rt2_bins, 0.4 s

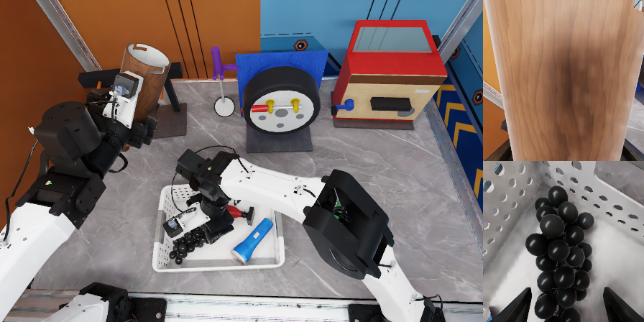R 195 129 35, -27 34 -90, 81 59 -2, 74. L 383 245 305, 97 -13 -21, -21 -87 -44, 83. Camera -5 -11 720, 50 7 -86, 3 -100 -6

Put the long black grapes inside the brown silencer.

0 127 128 127 128 128 129 168 128 128 128 128 128 128 145
